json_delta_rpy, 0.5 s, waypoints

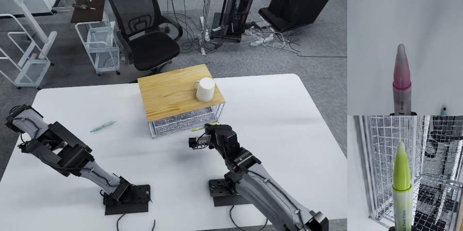R 238 -140 137, 84 21 -49, 48 11 87, 12. L 209 504 111, 1 0 -100, 93 37 1, 12. Camera -127 26 854, 52 -2 -85, -7 -100 -1

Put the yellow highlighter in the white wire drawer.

{"right": {"position": {"x": 11.9, "y": 2.6, "z": 32.8}, "rotation": {"roll": 1.6, "pitch": -8.0, "yaw": -0.7}, "grip": 0.00}, "left": {"position": {"x": -0.1, "y": -0.1, "z": -0.1}, "rotation": {"roll": -0.1, "pitch": 0.1, "yaw": 0.0}, "grip": 0.00}}
